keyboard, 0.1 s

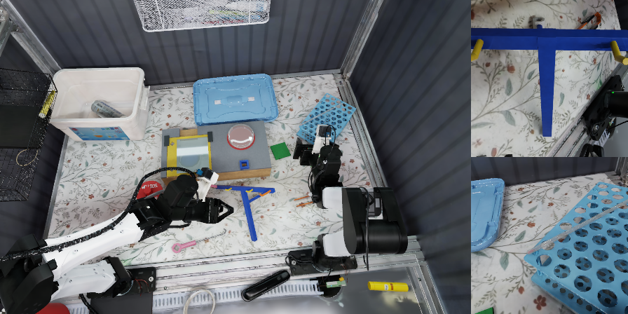R 243 829 489, 0 36 93, 100 8 -3, 93. L -49 797 243, 76 62 19, 65 -70 -30, 45. Camera 923, -2 89 46, 100 2 0

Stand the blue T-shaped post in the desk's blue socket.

L> d13 f6 w5 i1 l1 x1
